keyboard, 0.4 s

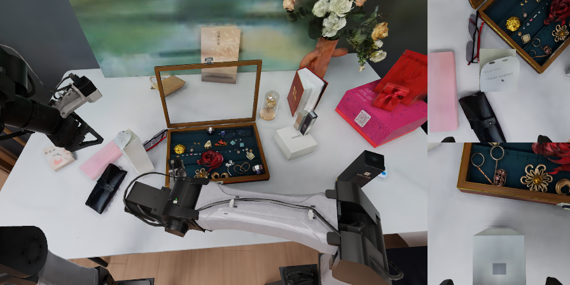R -89 562 208, -10 87 49, 97 -1 23, 73. L -310 412 326, 33 87 36, 75 -2 -66, 63. Camera 696, -2 82 58, 100 2 0

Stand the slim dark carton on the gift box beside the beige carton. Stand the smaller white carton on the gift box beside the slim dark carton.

R> a1 f9 w5
